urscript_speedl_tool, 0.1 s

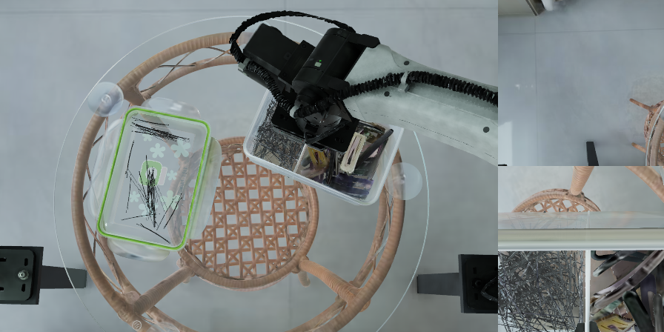R 80 801 209, 0 100 0, 92 0 -39, 2. L -444 540 291, 2 89 46, 100 -1 -2, 94. Camera 854, -1 98 20, 100 1 0

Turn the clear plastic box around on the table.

speedl(in_tool([0.009, -0.006, -0.006, 0.01, -0.01, 0.59]), a=5) # right
rq_move(255) # right
speedl(in_tool([0.000, 0.000, 0.000, 0.00, 0.00, 0.00]), a=5) # left
rq_move(0) # left
